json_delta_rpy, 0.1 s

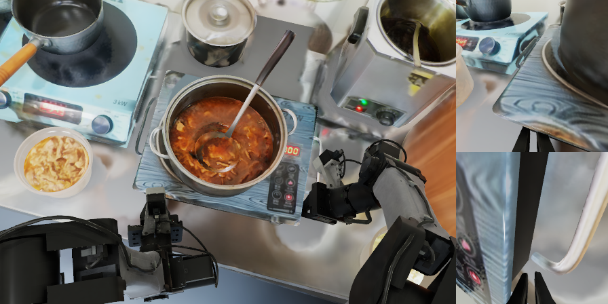R 291 -212 47, -5 46 -89, 13 -88 -46, 9. L 237 101 52, 90 34 -28, 34 -94 -5, 9. Camera 11 6 872, 41 -4 -91, 21 -97 13

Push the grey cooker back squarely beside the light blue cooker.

{"right": {"position": {"x": -0.1, "y": 0.3, "z": -0.3}, "rotation": {"roll": -0.2, "pitch": 0.1, "yaw": 0.3}, "grip": 0.11}, "left": {"rotation": {"roll": 0.2, "pitch": 0.1, "yaw": 0.0}}}
